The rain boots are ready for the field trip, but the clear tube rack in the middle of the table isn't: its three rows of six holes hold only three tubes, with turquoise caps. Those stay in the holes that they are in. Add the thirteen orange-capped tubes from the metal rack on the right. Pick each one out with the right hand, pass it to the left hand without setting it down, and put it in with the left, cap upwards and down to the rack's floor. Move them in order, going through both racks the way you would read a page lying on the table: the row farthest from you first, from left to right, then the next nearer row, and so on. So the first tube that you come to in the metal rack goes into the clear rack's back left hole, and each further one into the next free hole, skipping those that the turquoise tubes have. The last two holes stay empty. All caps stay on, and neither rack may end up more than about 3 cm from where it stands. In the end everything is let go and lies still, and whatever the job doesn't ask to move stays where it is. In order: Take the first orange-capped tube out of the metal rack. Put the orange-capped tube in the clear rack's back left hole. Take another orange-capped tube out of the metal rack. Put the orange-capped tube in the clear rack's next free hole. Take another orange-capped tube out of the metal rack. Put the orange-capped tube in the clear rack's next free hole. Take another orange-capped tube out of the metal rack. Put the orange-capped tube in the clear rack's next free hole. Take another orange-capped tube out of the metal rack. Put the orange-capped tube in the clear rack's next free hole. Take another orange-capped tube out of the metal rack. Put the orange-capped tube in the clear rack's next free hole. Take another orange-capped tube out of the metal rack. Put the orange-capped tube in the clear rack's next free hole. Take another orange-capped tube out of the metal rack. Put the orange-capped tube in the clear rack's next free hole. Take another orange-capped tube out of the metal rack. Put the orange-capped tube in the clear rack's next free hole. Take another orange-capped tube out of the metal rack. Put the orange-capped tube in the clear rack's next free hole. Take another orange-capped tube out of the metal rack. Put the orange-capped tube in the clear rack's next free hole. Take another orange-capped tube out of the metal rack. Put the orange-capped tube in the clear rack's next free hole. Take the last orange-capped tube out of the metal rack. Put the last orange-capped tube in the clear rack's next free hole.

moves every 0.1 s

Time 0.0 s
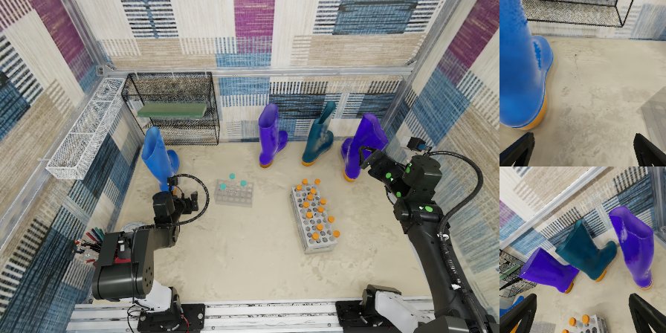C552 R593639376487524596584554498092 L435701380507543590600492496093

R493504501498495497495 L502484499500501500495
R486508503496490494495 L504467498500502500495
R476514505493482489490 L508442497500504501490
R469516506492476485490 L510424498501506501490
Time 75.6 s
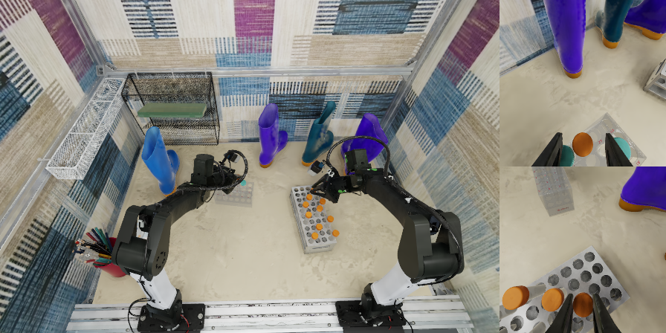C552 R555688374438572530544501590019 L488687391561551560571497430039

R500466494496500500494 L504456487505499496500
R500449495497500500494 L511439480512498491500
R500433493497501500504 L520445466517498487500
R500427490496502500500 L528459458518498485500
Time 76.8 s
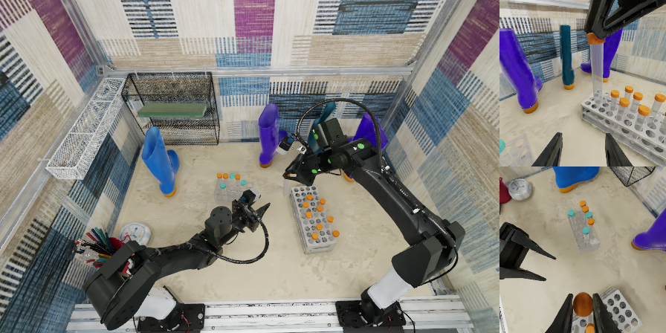C552 R524653365439574528544503590019 L512673354573509568568501427039

R470489496505507503500 L510486510505495493500
R480489498505505503500 L510488515503496495500
R491489502504504502500 L513485518503497495500
R498490504504504502500 L515482519503498495500
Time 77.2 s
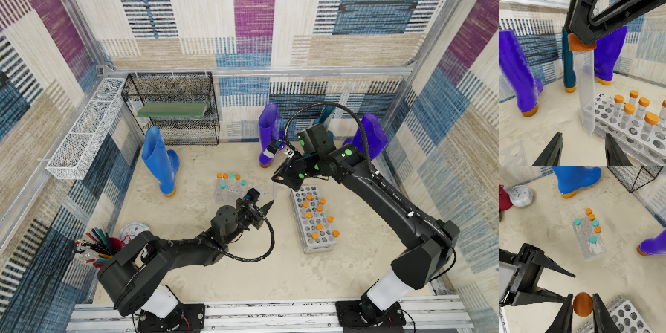C552 R517652363440574530547502588019 L515674358571507570570501428039

R501490505504503502500 L515484517503498496500
R501490504504502502500 L514486516502498496500
R500490503504501502500 L512487514502498496500
R500491502503501502500 L511488512502498497500
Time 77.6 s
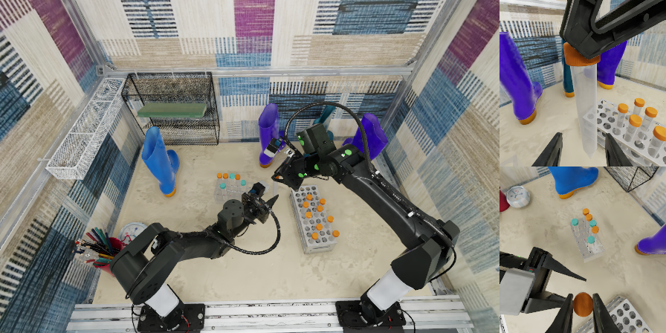C552 R517652364440574532548502588019 L519673362571506570570501429039

R500491502503501502500 L507488508502498497500
R500492501503500502500 L505488505502498497500
R501493500 L503489503502498497500
R501494499 L503489502502499497500
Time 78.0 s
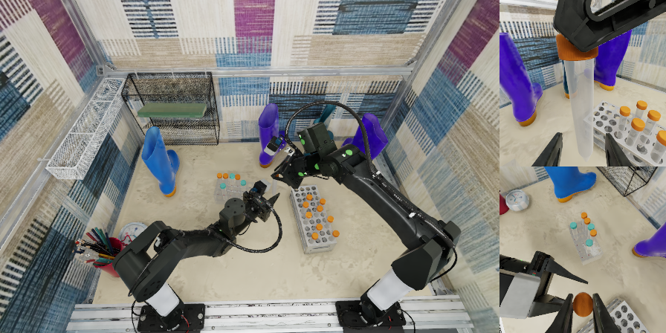C552 R517650365439572534549500587019 L520673363571506570570501429039

R501497498 L503489502502499497500
L503489502502499497500
R500502500 L503490502502499497500
R500502500 L502493502
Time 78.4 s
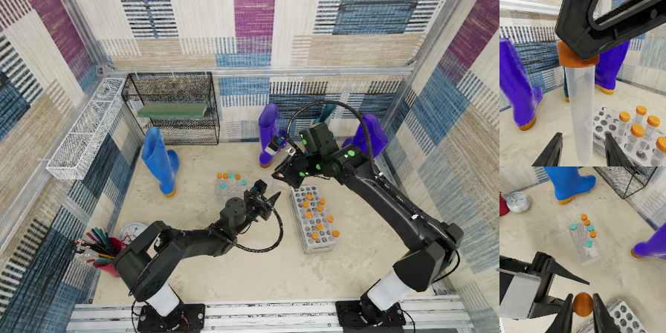C552 R517650364439571534549500587019 L521671364571503571571501429039

L500497501
hold
hold
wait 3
L500501500499500500494
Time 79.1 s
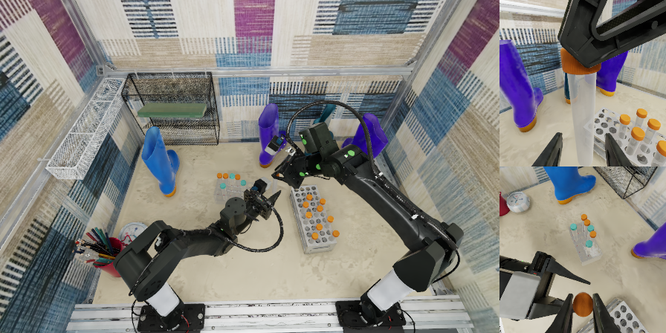C552 R517650364439571534549500587019 L521670364570502571571500430039

L500500500499500500494
L500500500500500500488
L500500500500500501488
L500501500500500501488
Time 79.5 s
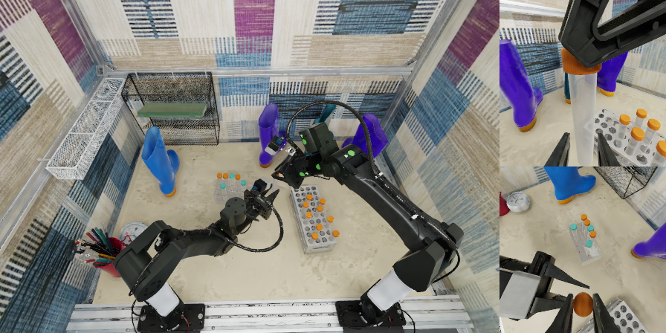C552 R517650364439571534549500587019 L521670364570502571571500430023

L500501500500500501488
L500500500500500501488
L500500500500500501491
L499500500500500501492
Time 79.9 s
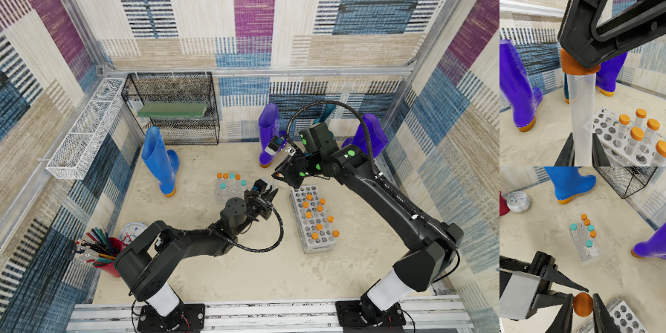C552 R517650364439571534549500587019 L521670364570502571571500430014

L499501500500500500495
L500501500500500500495
L500500500500500500504
hold
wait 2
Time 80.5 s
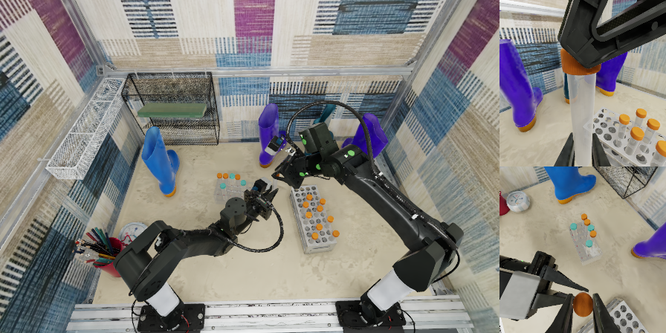C552 R517650364439571534549500587019 L521670364570503571571500430014

R499499501500500501516
R498497502501500502516
R496494503505500507511
R495492505508500512500
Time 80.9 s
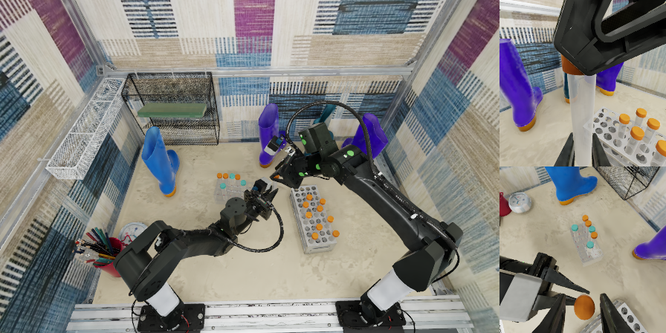C552 R516651364437570534548501588034 L521670364570503571571500430014

R498494503512500519500
R501488501515500524500
R502483502519501528500
R498477504521500530500
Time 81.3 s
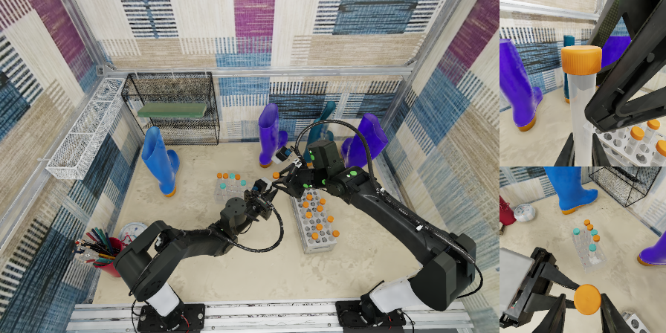C552 R518657363427557538548502588034 L521670364570503571571500430014

R496482505520500527500
R496485506518500524500
R496488506514501518500
R498490504512501514500
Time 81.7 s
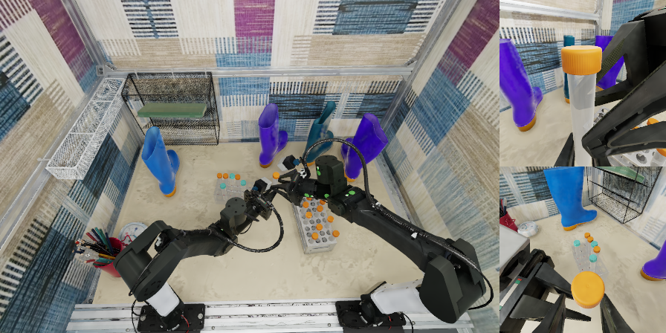C552 R517661363419540542547502588034 L521670364570503571571500430014

R500489503509501510500
R502493501506502507500
R503492501505502505500
R503492500504502504500
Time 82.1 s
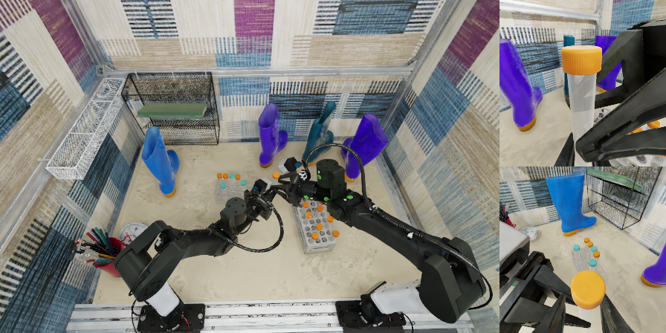C552 R516661363417535544547501588034 L521670364570503571571500430014

R503491500504502503500
R503492500503502503500
R504492500503502503500
R504493500503502503500
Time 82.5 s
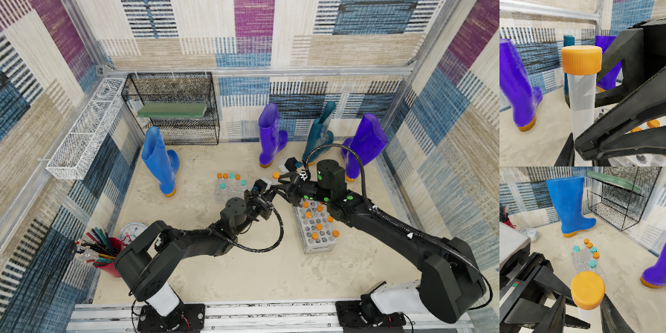C552 R516661363417534544547501588034 L521670364570503571571500430014

R503493500503501502500
R502493501502501502500
R501495501
R501498501
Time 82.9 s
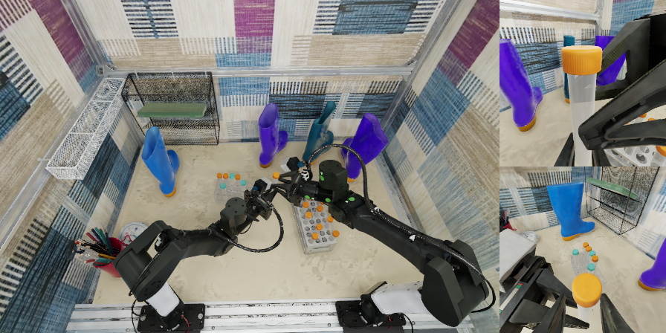C552 R517659363416531545548500588034 L521670364570503571571500430014

hold
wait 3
R500501500500500499494
R500501500500500499494
R500501500500500499488
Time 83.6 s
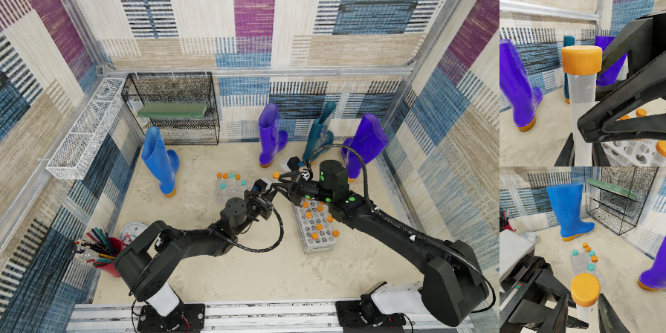C552 R517659364417531546548500588027 L521670364570503571571500430014

R500501500500500499488
R500501500500500499488
R500501500500500499489
R500501499500500500491
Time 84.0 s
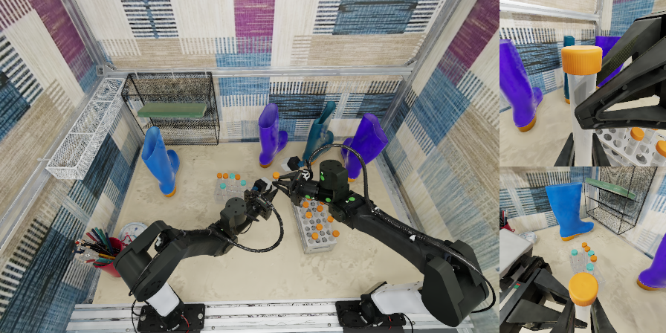C552 R517659364417531546549500587014 L521670364570502571571500430014

R500501499500500500492
R499501499500500500495
R500501499500500500495
R500501499500500500504
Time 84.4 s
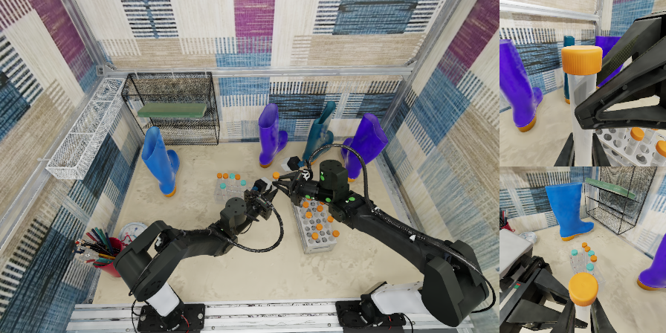C552 R517659364417531546549500587014 L521670364570502571571500430014

hold
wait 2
R501501500500500500506 L499501500499500501517
L499501500499500500517
L491509490497500503512
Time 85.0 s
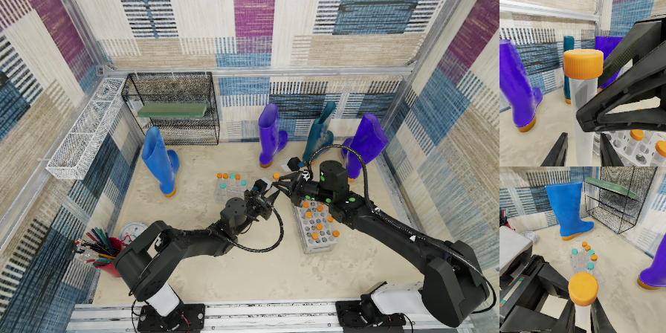C552 R518659364417531546549500587014 L521670364570502571571500430030

L483517481494500505500
L478502476487500511500
L478485477482500517500
L485467485476500522500
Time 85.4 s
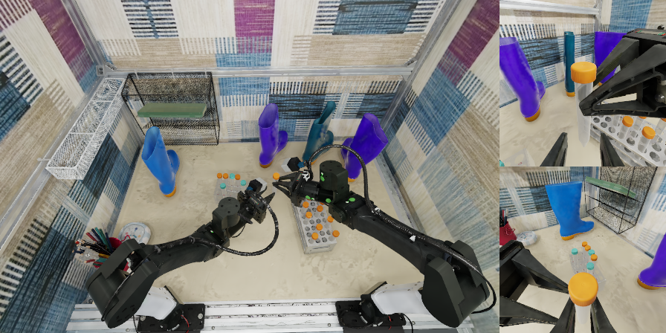C552 R518659364417531546549500587014 L515661358570510571571500430030

L491468491471500526500
L499491500467500530500
L503515504464500533500
L507533508471500527500
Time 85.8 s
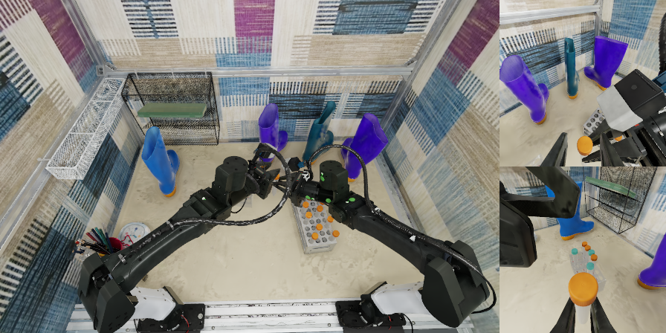C552 R518659364417531546549500587014 L518639362567531567571499429030

L508543508480499519500
L503546503486499513500
L502533502491499508500
L501516500495500504500
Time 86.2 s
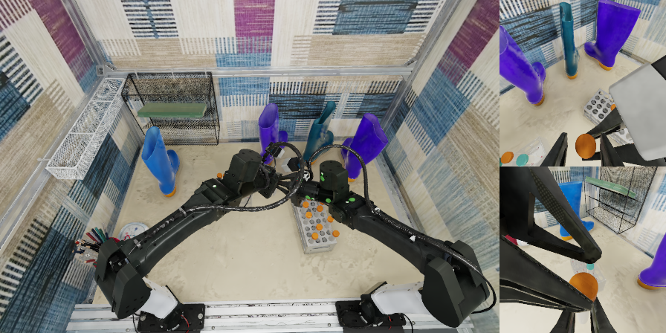C552 R518659364417531546549500587014 L520649364562547563571499430030

L500508500497500502500
L500506500497499502500
L501507500497500502500
L501507500497500502500
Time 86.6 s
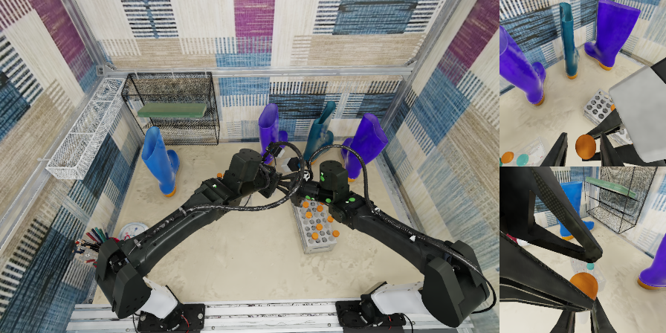C552 R518659363417531546548500587014 L520648364562547563571499430030

L500509500497500502500
L500508499498500502500
L500505499
L500503499
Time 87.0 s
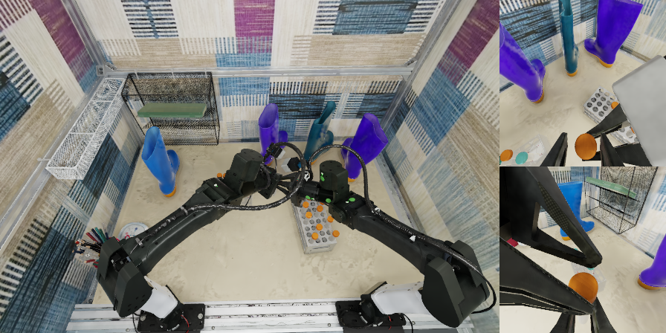C552 R517659363417531546548500588014 L520650364562549562571499430030

hold
hold
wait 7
R499500500500500500504 L500501500499499500494
L500501500500499500494
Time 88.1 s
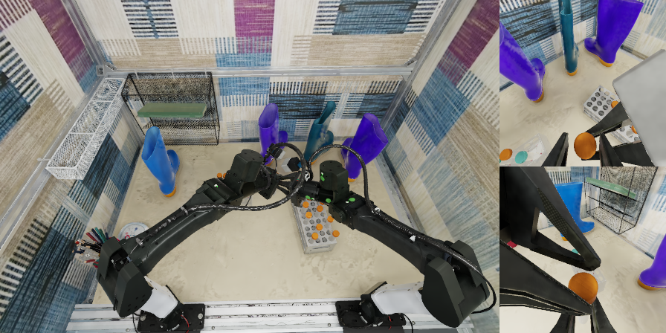C552 R517659363417531546548500588014 L520650363561549562571499430027

L500500500500500500488
L500500501500500500488
L499500501500500500488
L499500501500500500489
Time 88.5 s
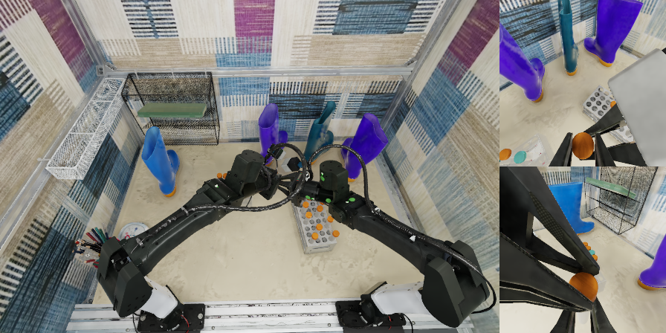C552 R517659363417531546548500588014 L520651363561549562571499430020

L500500501500500500494
L500500500500500500494
L500500500500500500494
L500500500500500500504
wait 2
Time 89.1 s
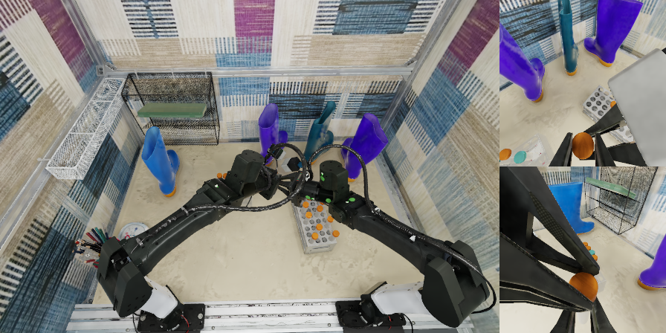C552 R517659363417531546548500588014 L520651363561549562571499430020

R501500501500500500518
R501500500500500500518
R511501496499500499512 L491500505
R520503491 L483500511
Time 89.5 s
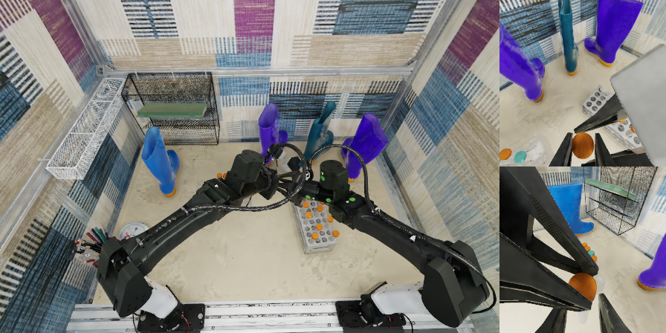C552 R518658364417531547549500587031 L520651364561550562572499430020

R541512492495500491500 L468503525
R556522491490499483500 L457504535
R564538497484498475500 L453507543501503500500
R563546500480496470500 L456509546502505500500
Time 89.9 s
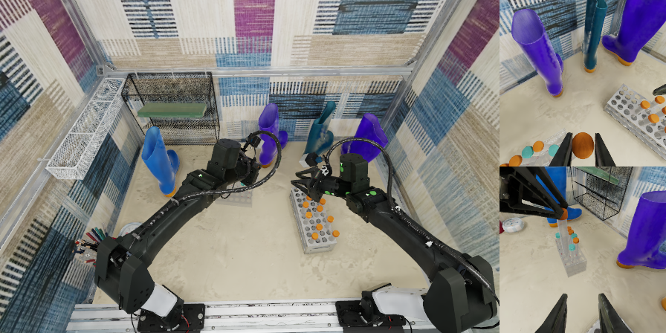C552 R536660368425543550553495584031 L504654377557551565576498435020

R553552496479495472500 L467509541502507500500
R545560489478494474500 L476501535504508499500
R532555480480494481500 L488488524507509498500
R523542480485495487500 L494482517508508497500
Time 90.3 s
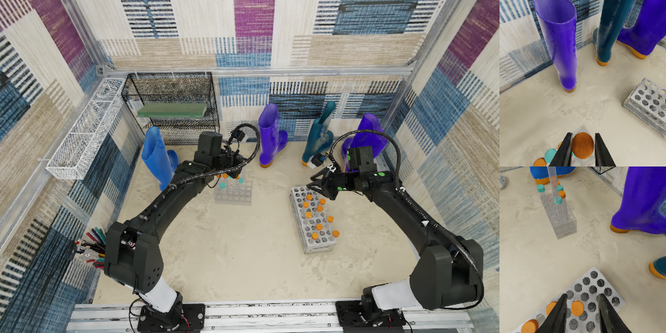C552 R549672370436566540551497586031 L494660388558554561574496433020

R514525483490496492500 L498482511508506498500
R507515487493497495500 L500483508507504499500
R504511489494498497500 L501484506506503499500
R503510491495499498500 L500484506506502499500
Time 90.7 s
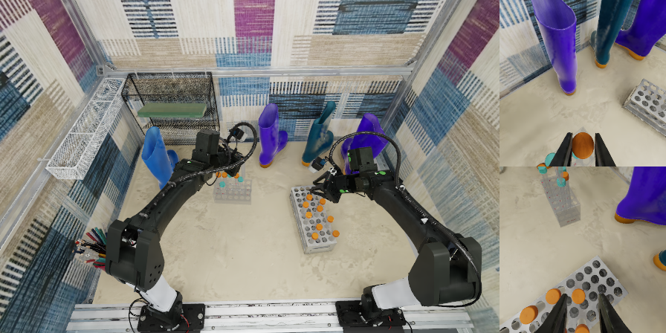C552 R551675368438570537548497587031 L494660389560552560573496431020

R502509491495500499500 L500485505506502499500
R502509492494500499500 L499486505505502499500
R502508492495500499500 L499487504505501499500
R502507494496500499500 L500491502503501499500
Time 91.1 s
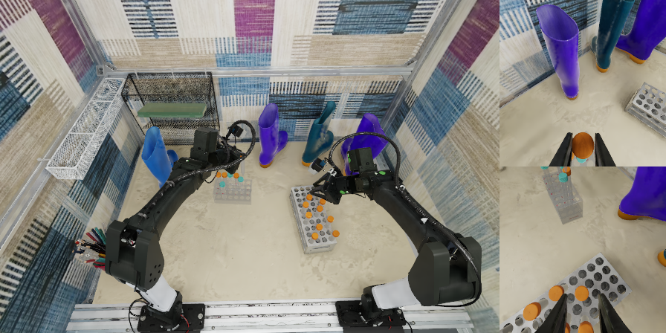C552 R552676367439571535548499588031 L494657390561550562572499431020

R501505496 L502497500
R501504498 L501499499
R501503499
R500502499
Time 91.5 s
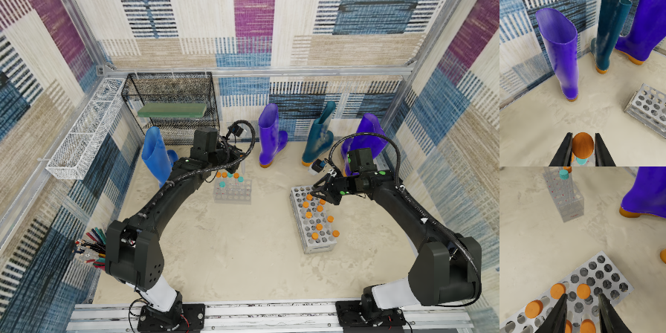C552 R552677366439572534548500588031 L494656390561549562571499430020

R500502499
R500502499
R500502500
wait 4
L497500506501500500509
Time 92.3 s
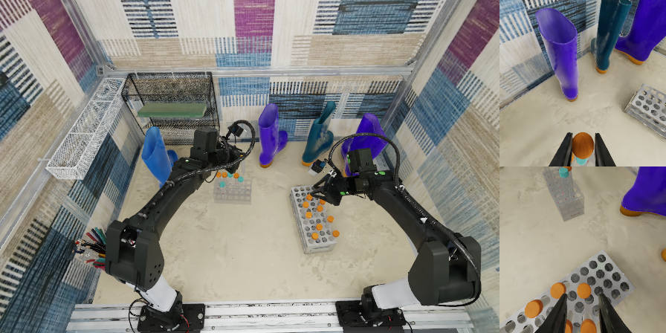C552 R552677366439572533548500588031 L494656390561549562571499430020

L495501511503500499500
L495512512503500499500
R500499502 L496523511
R498503503501500501500 L499537505
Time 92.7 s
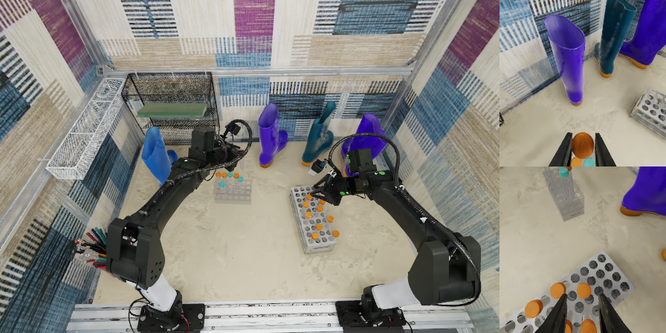C552 R552678366439572533548500588031 L492657394562545564572500431020

R495507505 L500547502
R494510505 L500545501
R494511505 L500537501
R495510505 L500528502
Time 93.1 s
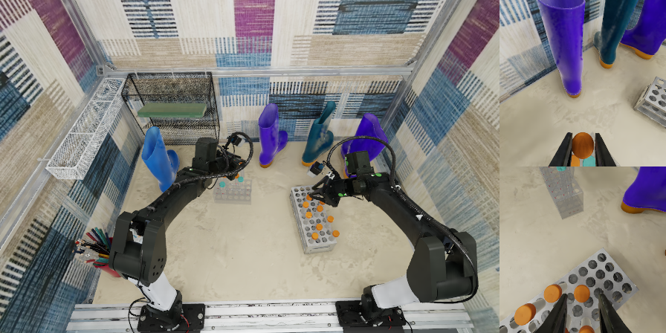C552 R552682367439572533549501587031 L493669393562547563572499430020

R495509504 L500525502
R494508503 L500528503
R494507502 L500532502
R495506502 L500534501
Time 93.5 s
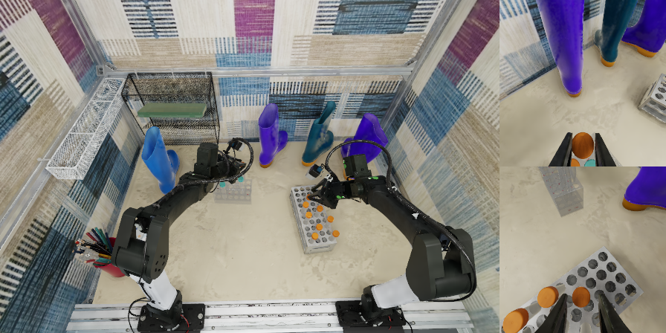C552 R552685367439572533549500587031 L493675394562546563571500430020

R495505502 L499531501
R495504502 L499525501
R496502501 L499522500
R496501501 L498520499499500501500
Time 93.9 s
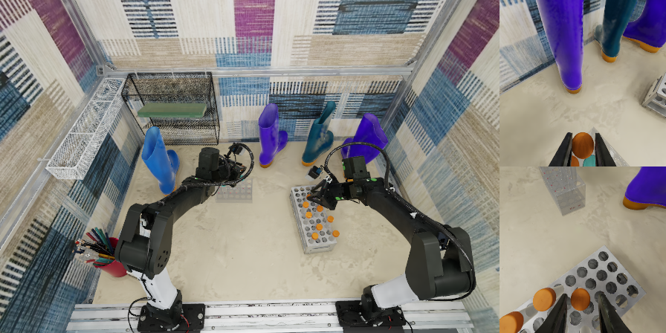C552 R551687368439572534549500587031 L493681395562546563571500430020

R496501501 L498520498
R496501500 L498521497498500501500
R496501500500500500500 L498522497497500502500
R496501500 L498521496497500502500
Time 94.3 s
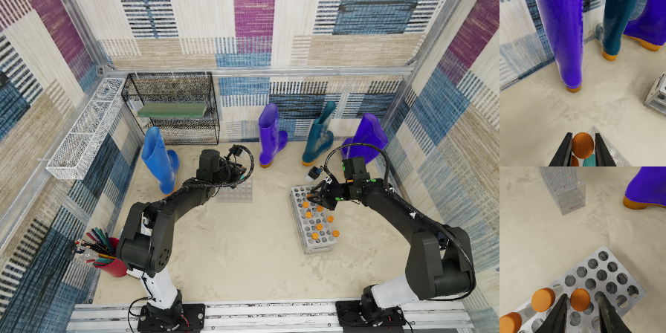C552 R552688368439572534549500587031 L493683395562546563571500430020

R496500500 L498518496497500502500
R496500500 L498516496497500501500
R496499500 L498515496
R496499500 L498516496497500501500
